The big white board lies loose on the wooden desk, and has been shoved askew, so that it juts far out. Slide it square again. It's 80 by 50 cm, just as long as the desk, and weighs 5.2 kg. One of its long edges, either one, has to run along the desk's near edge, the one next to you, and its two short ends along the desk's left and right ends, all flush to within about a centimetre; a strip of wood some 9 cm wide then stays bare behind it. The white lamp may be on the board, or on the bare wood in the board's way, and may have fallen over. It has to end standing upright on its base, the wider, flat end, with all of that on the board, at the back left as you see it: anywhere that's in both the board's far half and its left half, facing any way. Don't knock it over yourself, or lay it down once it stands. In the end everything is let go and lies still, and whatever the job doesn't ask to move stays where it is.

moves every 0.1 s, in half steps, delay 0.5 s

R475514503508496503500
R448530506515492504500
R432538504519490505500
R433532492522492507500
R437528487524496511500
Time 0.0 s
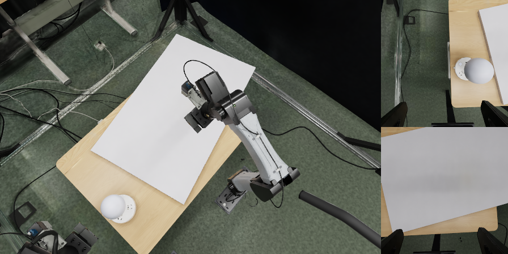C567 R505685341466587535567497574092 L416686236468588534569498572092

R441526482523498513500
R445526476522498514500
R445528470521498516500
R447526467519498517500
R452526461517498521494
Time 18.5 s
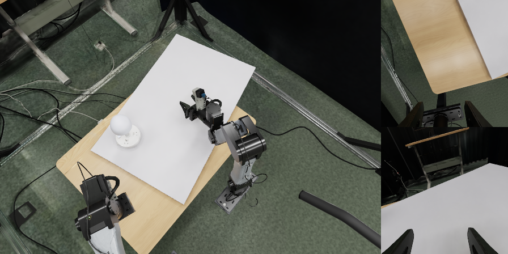C567 R495730383437517575577521560067 L443709260494599512587499550050

R540498563484512521500 L529530522492504497500
R529508542483508515500 L521524516494502498500
R530510540482506517500 L523524513494502498495
R534508548483506519500 L525526514492504497495
R542506564483510522500 L531530519491504496500
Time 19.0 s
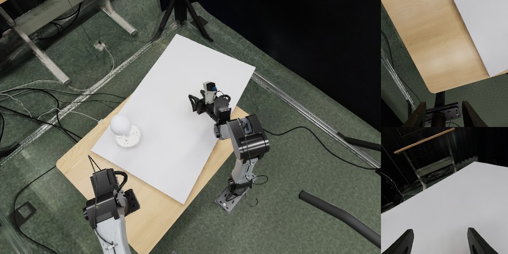C567 R506729393443518580581530551067 L447713263497600508589499546044

R530510543484506518500 L522526514492502497500
R531510539484506518500 L523524515495502496495
R539510545485506519500 L527524518495502496495
R551512559484508521500 L534530518492504497500
R538514539485506516500 L526526515494502498500
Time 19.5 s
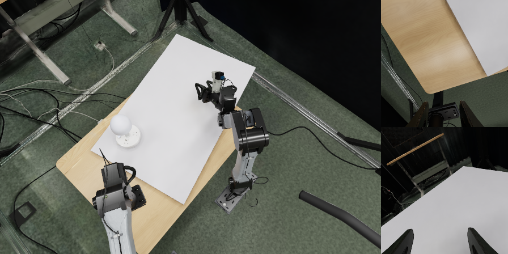C567 R514728405447518583581539543067 L451716265499600504590499543040

R536514535485506519500 L526524515494502498495
R541512539485506519500 L528524516494502498495
R556516552483508522500 L533528520492502497500
R543514535485506519500 L525522517
R544514531485506519500 L524520518497500498495
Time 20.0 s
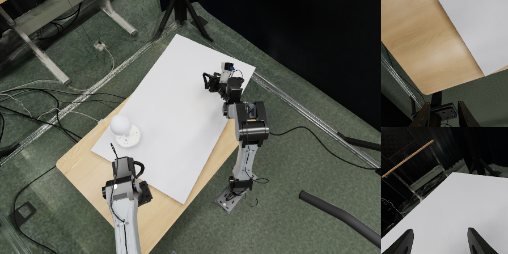C567 R524729418452518586580549535067 L456720269500600500592500540035

R547516534485506519500 L529518522500500497495
R562518544486508522500 L533522525497502498500
R548518529487506518500 L527518521
R548520526485506519500 L525516524498498499494
R551518529487504520500 L527514528503498500494
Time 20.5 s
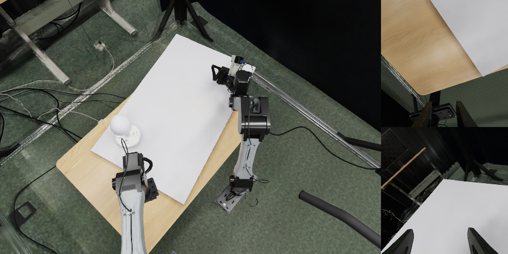C567 R533729428455517587577558528067 L460724271501600495593501538029

R565518537487506523500 L533516533503500500500
R552520524485506519500 L525510527
R553522520485506519500 L524510528501498498494
R553518523487506520500 L526512532503498500494
R568522529489506522500 L533516535
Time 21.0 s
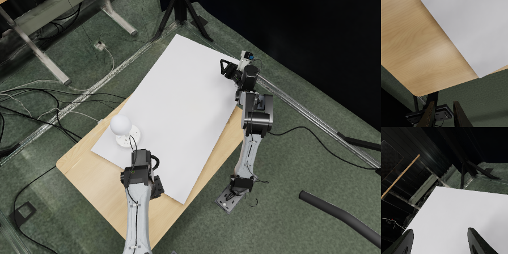C567 R544730436458517589573564522067 L464728273501600492593502536023

R555524517488506519500 L527512528
R558526514487506520505 L527510528501498498495
R559524515489506522505 L527512531501498498495
R570522520487506523500 L533516533
R557524511487506520500 L528514526
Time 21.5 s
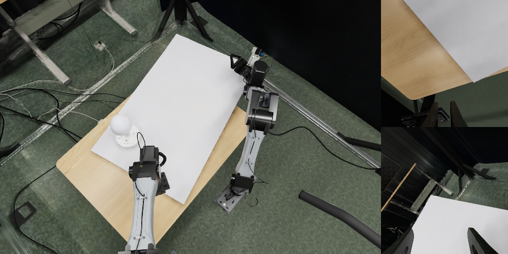C567 R559731444462516591567572515067 L470733277501600490594502535017

R558526506489504522500 L527514528
R558528506489504524500 L528516529503498500500
R571534506487504528500 L533520530
R556534500487504523500 L527516523
R553540490487498530500 L529520525503498500488
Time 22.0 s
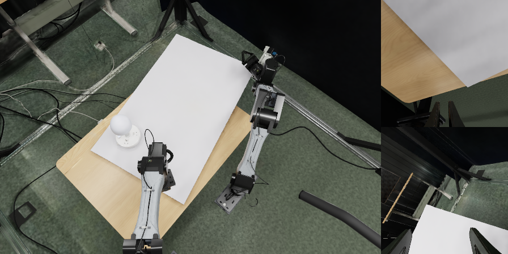C567 R572734448466516593562578509072 L473736280501599488594503534012

R549546485485494536500 L531524529503498500488
R543548483485492536500 L532526527
R531560466484486541500 L529526522
R511562456483480545500 L524522521
R491568446482474549500 L524524518502498501500
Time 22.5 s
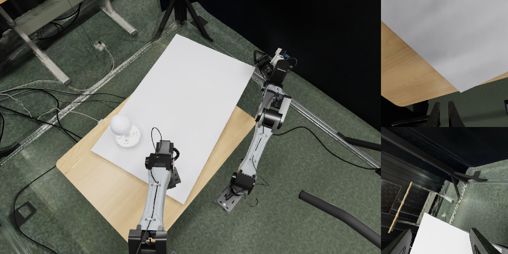C567 R586737450468515594553585504072 L478740283501599488594503534007

R480572437478470551500 L523528515
R461580443474468551506 L520532513
R447592447470468550506 L516532512
R450580460473474539500 L511524506
R447564480475482529500 L510528497
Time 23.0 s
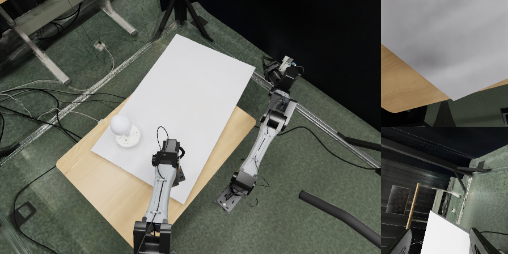C567 R595746445459512591533594503072 L482745286500599488594504534000

R447540500483488519500 L508530493
R452528511490492513500 L507534490
R453522512493494510500 L507528490
R456520512491496508495 L506526492
R465516513492498507495 L508524493
